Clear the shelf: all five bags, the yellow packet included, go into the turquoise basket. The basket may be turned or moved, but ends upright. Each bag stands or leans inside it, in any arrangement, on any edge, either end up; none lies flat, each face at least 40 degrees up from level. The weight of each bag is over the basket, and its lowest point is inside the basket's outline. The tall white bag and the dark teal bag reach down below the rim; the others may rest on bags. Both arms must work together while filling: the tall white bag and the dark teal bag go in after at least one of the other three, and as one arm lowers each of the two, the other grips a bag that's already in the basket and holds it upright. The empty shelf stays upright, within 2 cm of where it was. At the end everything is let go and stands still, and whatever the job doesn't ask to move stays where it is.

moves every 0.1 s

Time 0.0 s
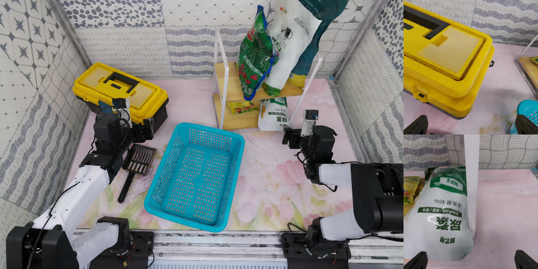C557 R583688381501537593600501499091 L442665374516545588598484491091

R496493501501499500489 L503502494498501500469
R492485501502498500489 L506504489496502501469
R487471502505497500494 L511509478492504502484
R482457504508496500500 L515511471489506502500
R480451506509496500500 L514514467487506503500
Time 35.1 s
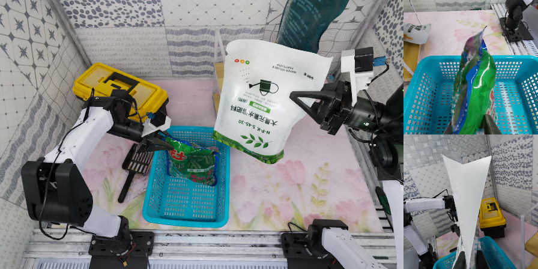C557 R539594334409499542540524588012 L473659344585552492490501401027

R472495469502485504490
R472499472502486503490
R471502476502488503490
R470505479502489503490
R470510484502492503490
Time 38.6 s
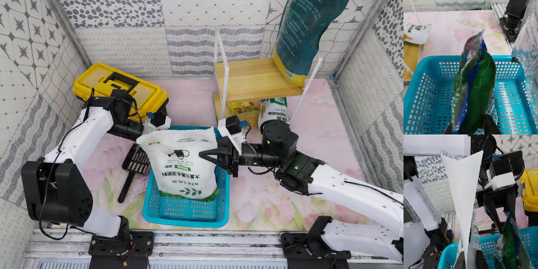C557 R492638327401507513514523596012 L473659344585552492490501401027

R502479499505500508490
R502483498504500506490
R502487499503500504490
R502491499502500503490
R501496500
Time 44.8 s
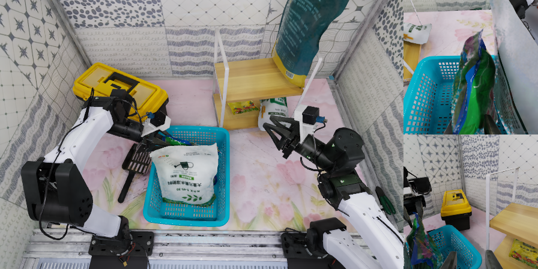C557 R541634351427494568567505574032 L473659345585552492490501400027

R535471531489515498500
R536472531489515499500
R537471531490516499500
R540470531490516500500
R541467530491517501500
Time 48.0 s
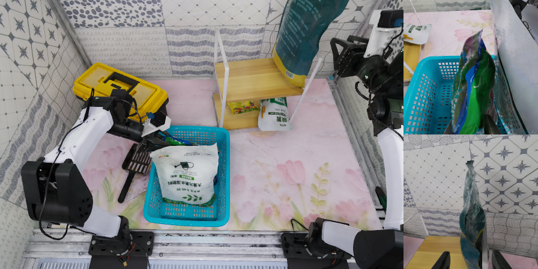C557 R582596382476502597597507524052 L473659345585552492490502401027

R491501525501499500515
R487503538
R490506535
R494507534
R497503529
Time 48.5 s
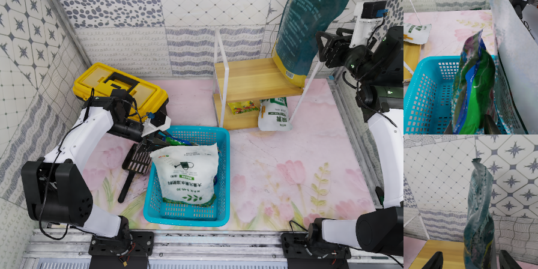C557 R577598393473503596596508527059 L473659345585552492490502401027

R496498529502502499500
R496501527
R497504524
R498504521
R498504519
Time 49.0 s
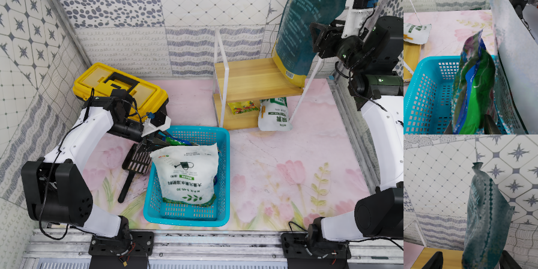C557 R576597400473502596596507527059 L473659345585552492490502401027

R499503517
R499504515
R499505515
R499505515
R499506516
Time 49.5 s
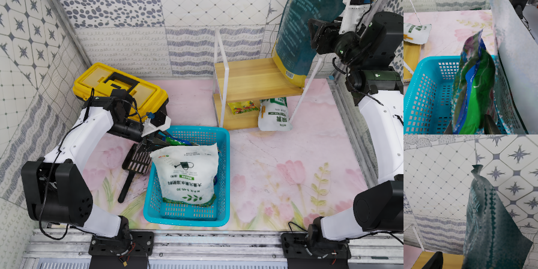C557 R575596403474502596596507526059 L473659345585552492490502401027

R499506513
R500506511
R500505509
R500505508
R500506509
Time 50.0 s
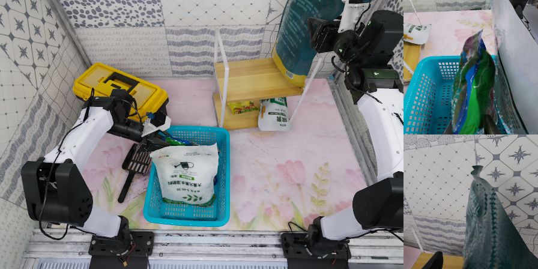C557 R575596404474502596596507526059 L473659345585552492490501401027

R500507509
R500506508
R501504505
hold
hold
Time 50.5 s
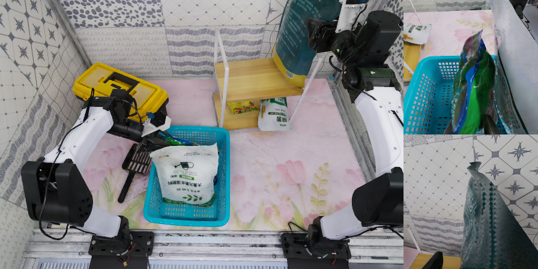C557 R575598406475502597597507525059 L473659345585552492490501401027

hold
R500500500500500500460
R500501500500500500460
R500500500500500500460
R499500499500499500476
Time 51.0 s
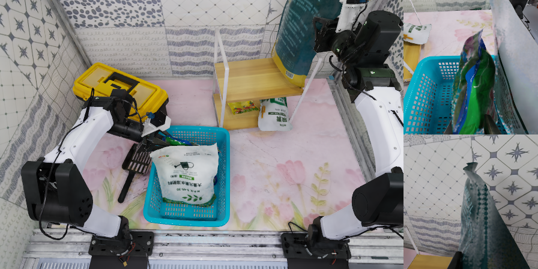C557 R576598406476502597597506524021 L473659345585552492490501401027

R498500499500499500480
R498500499500499500481
R498500499500499500481
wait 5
R497496499
R495492499
R490479495
R484466492
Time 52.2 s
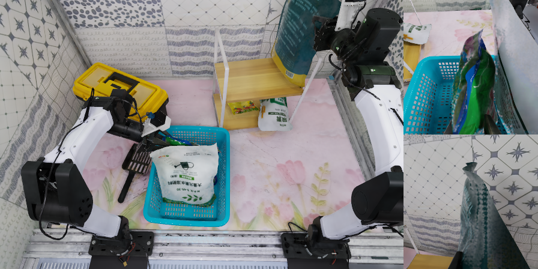C557 R575597407476504597597506524020 L473659345585552492490501401027

R477453478501499502490
R472442465504498503490
R469431453508496504490
R480436460510497505490
R483425454515497507490
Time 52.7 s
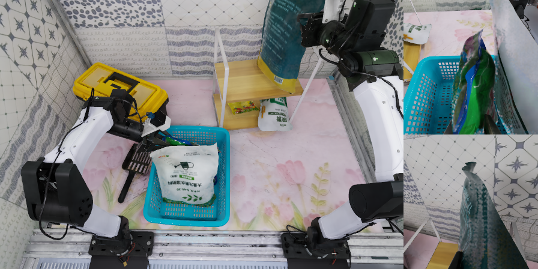C557 R561593401469516594595509530020 L473659345585552492490501401027

R494428462517500506490
R500429467519502506490
R504431472520502506490
R508432475521503505490
R508432475522502505490
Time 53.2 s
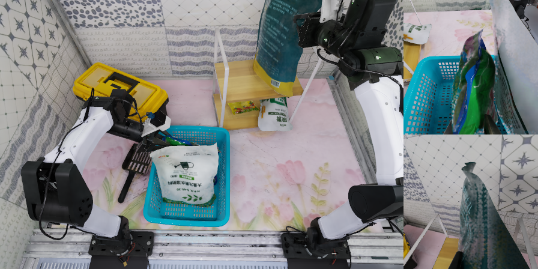C557 R558592398468519593595511530020 L473659345585552492490501401027

R508432476522502505490
R498417463524499507490
R497419466524498506490
R497429473523498505490
R490431469521495506490
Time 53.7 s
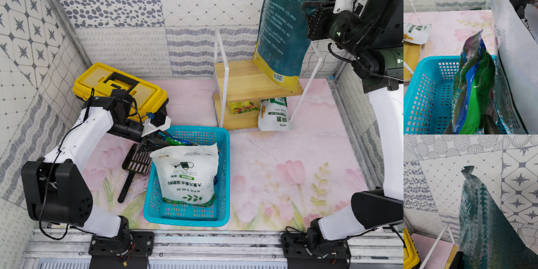C557 R558577389467508594594512532019 L473659345585552492490501401027

R482434467518491506490
R474430461516487506490
R469437461515485506490
R468452469512484505490
R468471479507484504490
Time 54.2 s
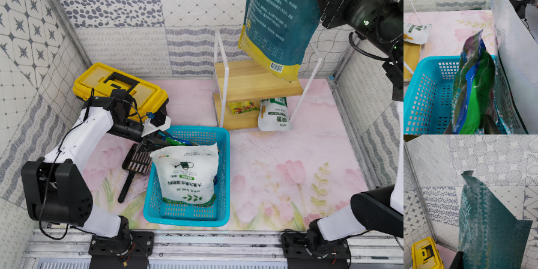C557 R549555371454492588588511547018 L473659345585552492490501401027

R476489498502490502490
R472497503501489501490
R467499502500488501490
R462495497502486501490
R457493493504484502490
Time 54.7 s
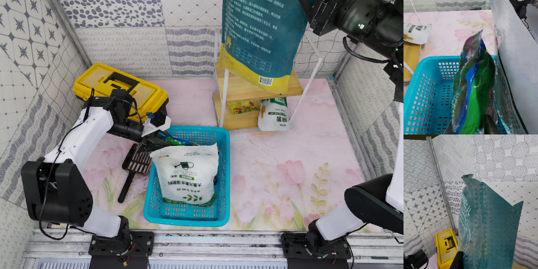C557 R538554363440495580578514560018 L473659345585552492490501401027

R455493492505483503490
R454495494505483503490
R454501500506484504490
R453503504507485504490
R453504507508485505490
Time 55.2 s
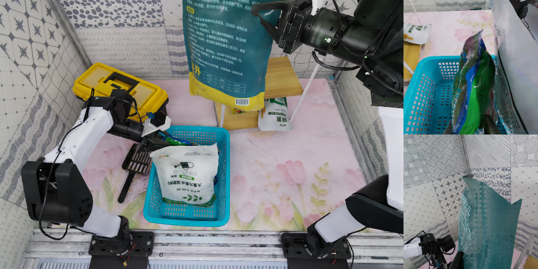C557 R518562357421502562561518577018 L473659345585552492490501401027

R459503508511486506490
R465501509515487508490
R469502508516487509490
R479488503517491509490
R483487502519491510490
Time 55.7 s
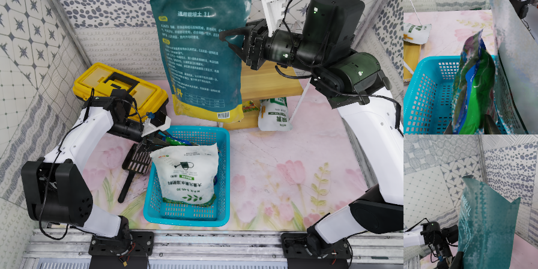C557 R506577362414507551551520583018 L473659345585552492490501401027

R485490502520490510490
R484502506520489509490
R487500506517492508490
R490504507516492507490
R495505508517493508490
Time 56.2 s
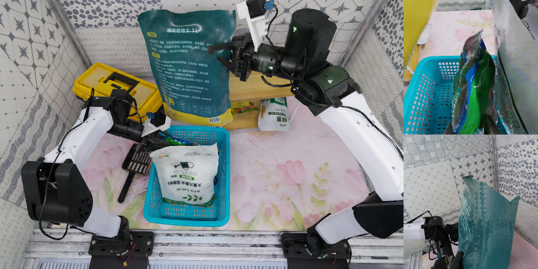C557 R500586364409503541541518589018 L473659345585552492490501401027

R496511509518492508490
R498504506517494507490
R500505503516493507490
R501506500516491507490
R502516501515490506490
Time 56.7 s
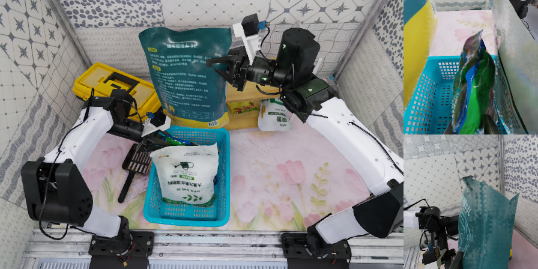C557 R499599368406499533533514593018 L473659345585552492490501401027

R503511501513492505490
R503511498511492505490
R502509496511491505490
R501512496510491505490
R501514497507492504490
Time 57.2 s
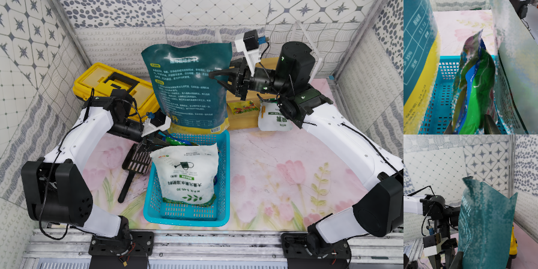C557 R500608367403497524524513596018 L473659345585552492490501401027

R501513498506493504490
R501510500505495503490
R501510501505496503490
R500511502504497502490
R500514504503497502490
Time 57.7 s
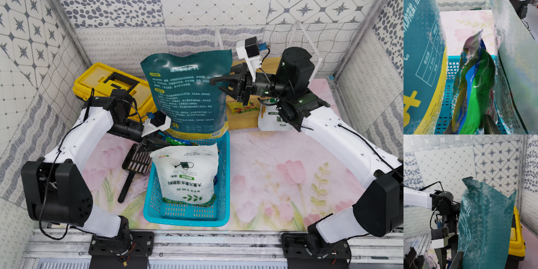C557 R500610364401495517516512598018 L473659345585552492490501401027

R500515505502498502490
R500516505502498502490
R500516506
R500514507
R500512509
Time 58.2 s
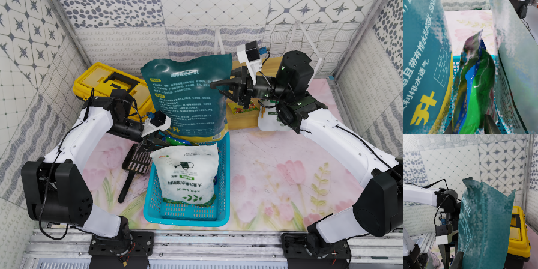C557 R500612362401494513512511599018 L473659345585552492490501401027

R500511509
R500511510
R499511510
R499508508
R500503504
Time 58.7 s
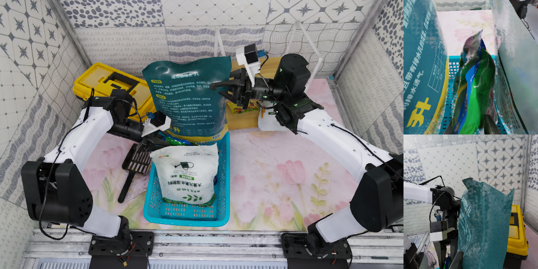C557 R500615365401494514513511599018 L473659345585552492490501401027

R500498500
R500495499
R501496500
R500498500
hold
hold
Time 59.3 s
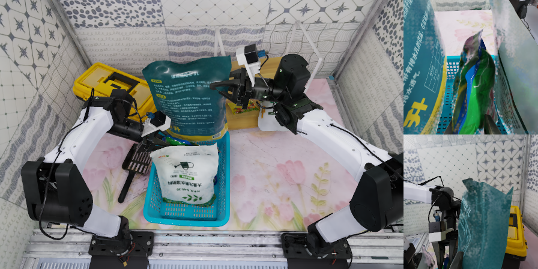C557 R500615365401493514513510599018 L473659345585552492490501401027

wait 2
R500499499
R501499499
R501498499500499502490
R501498499500499505490
R501506498500499508490
R501514498500499511490
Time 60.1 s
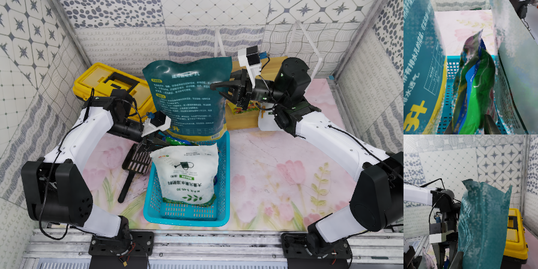C557 R501615365401490514513510599018 L473659345585552492490501401027

R500527499500499509490
R499531501500500507490
R499526503501501504490
R500523503501501503490
R500520503
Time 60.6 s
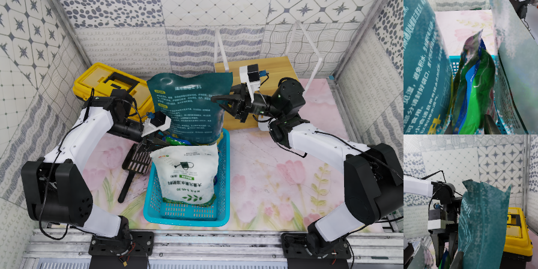C557 R501626363402483513511510599018 L473659345585552492490501401027

R500521503
R499519504
R499518504
R499518505497502500490
R499519505497502500490
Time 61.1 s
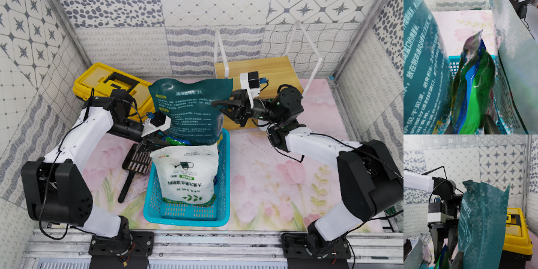C557 R501630363403481512511507599018 L473659345585552492490501401027

R498520505496502500490
R498519506495502499490
R498519506495502499490
R498520506495501499490
R497520506494501499490
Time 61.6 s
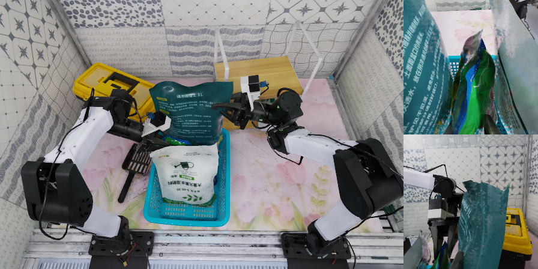C557 R502632362403480512511506599018 L473659345585552492490501401027

R497519507494501499490
R498516506494502498490
R498515506494502498490
R498515505494502498490
R498515505494502498490
R498514506494502498490
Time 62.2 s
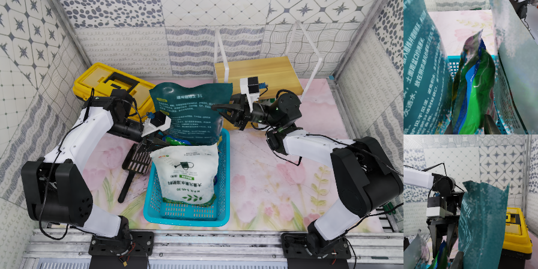C557 R501633363403480513512506599018 L473659345585552492490501401027

R498513505494501498490
R499511505495500498490
R499509503496500498490
R499508503496500498490
R499508502496500498490
R500508502496500499490
R500508502496500499490
R499507502497500499490
R499507501497499499490
R499507501497499499490
R499506501497499499490
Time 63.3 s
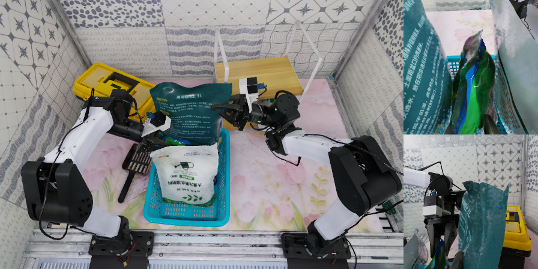C557 R501634364403480514513508599018 L473659345585552492490501401027

R499506500497499498490
R499506500
R499506500
R499505500
R499505500
R499505500
R499505500
R499505500498499499533
R499504500498499499533
R501502499499499499526
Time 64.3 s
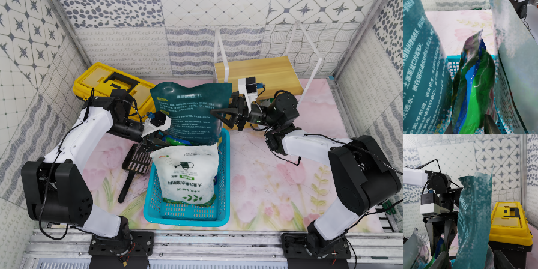C557 R501637365403483515513513598049 L473659345585552492490501401027

R504496498
R516495495504500501500
R527494493505499502500
R539494488507500502500
R543488481512499502500
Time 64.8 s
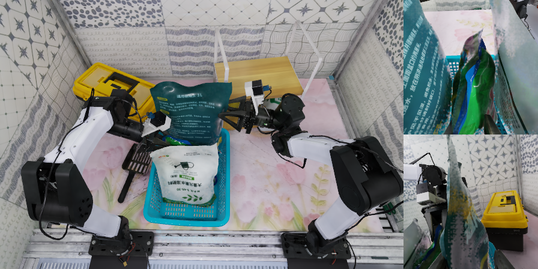C557 R507642366402487518515521597049 L473659345585552492490501401027

R534482478514499503500
R525488470519500500500
R520497463523502497500
R515498467521502497500
R515503476525504494500
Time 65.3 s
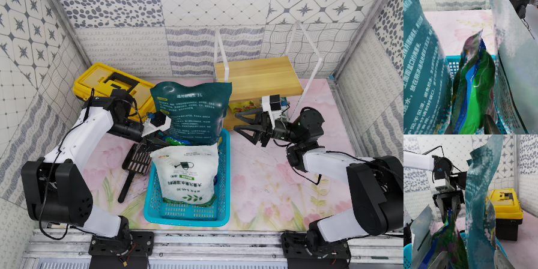C557 R518645356403488520518511598049 L473659345585552492490501401027

R517511486527508491500
R523522493528510488500
R525524498529511486500
R528524507529512485500
R529525509529511484500
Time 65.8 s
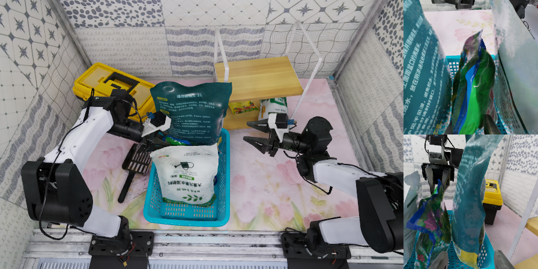C557 R528657355405499531531486594049 L473659345585552492490501401027

R520514506524507488500
R520513507524507488500
R522514508525507486500
R518509507522506489500
R521512509522507487500
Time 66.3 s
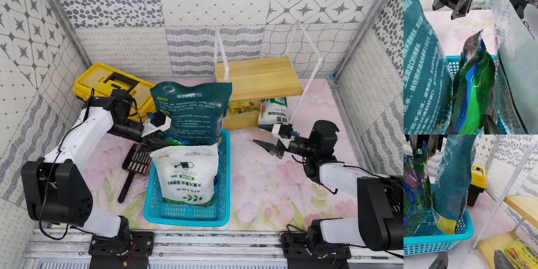C557 R537665359409508541537467587049 L473659345585552492490501401027

R524514511523507485500
R520511509520506488500
R522513510520506487500
R524516511521506484500
R531519514522508481500
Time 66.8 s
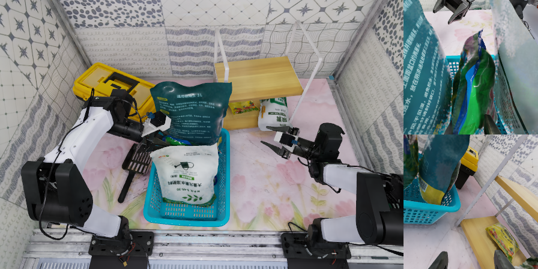C557 R547673363416515553538446575049 L473659345585552492490501401027

R535520515523509479500
R535520514523509478500
R535519514523508477500
R535517514523508476500
R536515514523507475500
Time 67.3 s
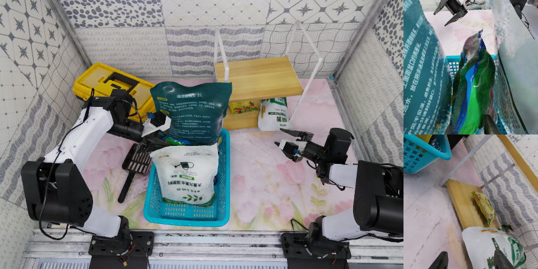C557 R562684367430525567531426560049 L473659345585552492490501401027

R536513513522507475500
R534509513521506477500
R526504511519504480500
R522499511518502482500
R518496510517501484500
